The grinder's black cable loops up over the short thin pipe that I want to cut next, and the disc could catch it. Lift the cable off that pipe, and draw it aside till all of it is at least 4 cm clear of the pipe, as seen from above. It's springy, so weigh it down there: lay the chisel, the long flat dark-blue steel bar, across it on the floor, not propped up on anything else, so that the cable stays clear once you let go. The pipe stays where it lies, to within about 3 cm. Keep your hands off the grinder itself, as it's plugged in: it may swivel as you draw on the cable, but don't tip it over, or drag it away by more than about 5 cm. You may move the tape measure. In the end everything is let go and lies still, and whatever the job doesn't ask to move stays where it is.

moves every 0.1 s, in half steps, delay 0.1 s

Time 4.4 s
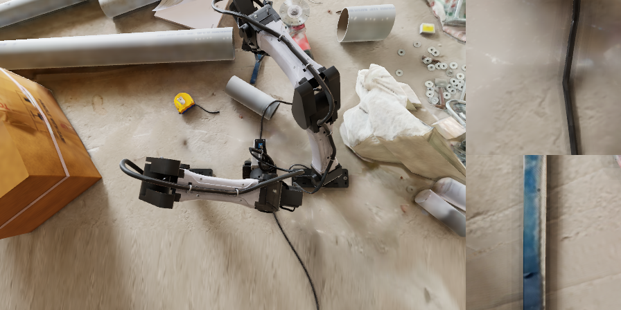C581 R508684370514591540596497473056 L504685268495582557600505503043

R487492513508504501500 L520490500505500492500
R487492513508504501500 L520490500505500492500
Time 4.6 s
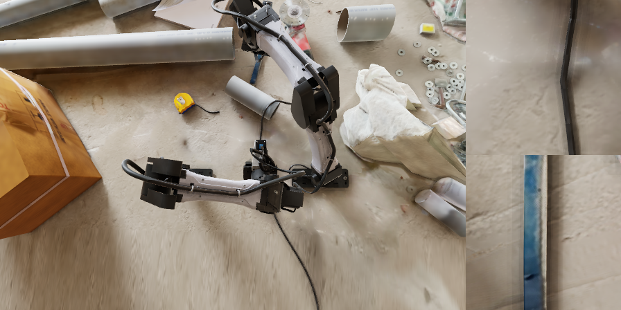C581 R507684370514591539596497473056 L504685268495582557600504503043

R489492513508502499500 L518490501505500492500
R489492511508502499500 L518490501505500492500
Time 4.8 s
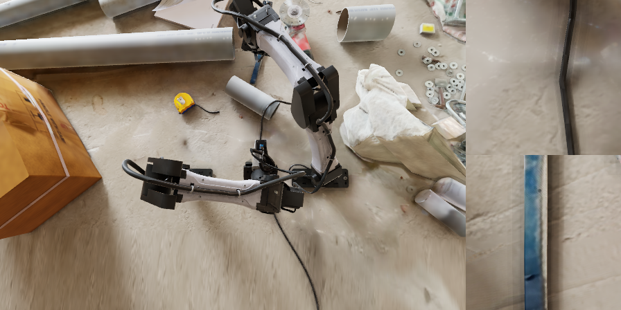C581 R507684370514591540596498472056 L504685268495582557600504503043

R491492509506502498500 L514492501502500494500
R493494508 L510496501
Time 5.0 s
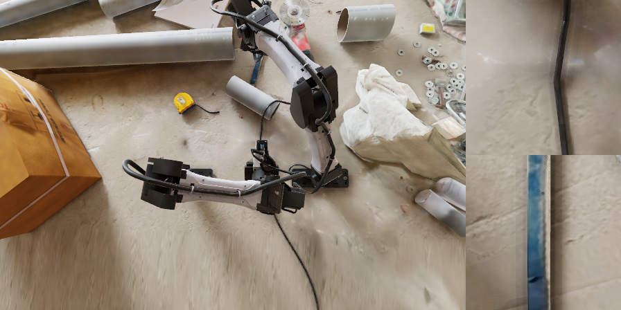C581 R506684371514590541596498472056 L506684268496581558600502503043

R500496506 L504498500
hold
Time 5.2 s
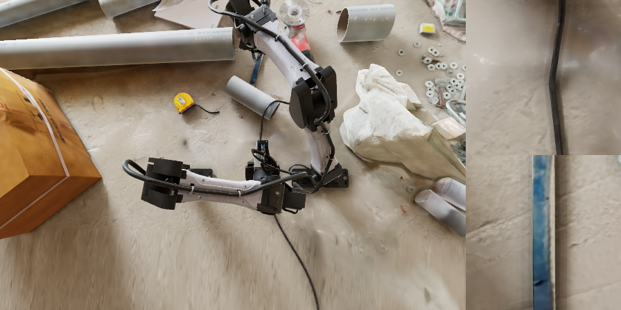C581 R506683372514590542596498472056 L506684268497581558600501503043

hold
hold
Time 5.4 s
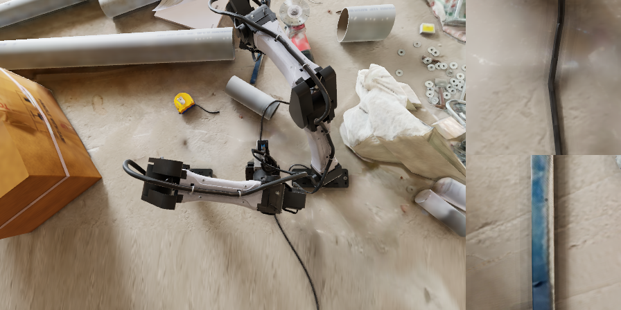C581 R506683372515589542596498471056 L506684268497581559600501503043

hold
R503526512 L501526516
R508552527 L501550534
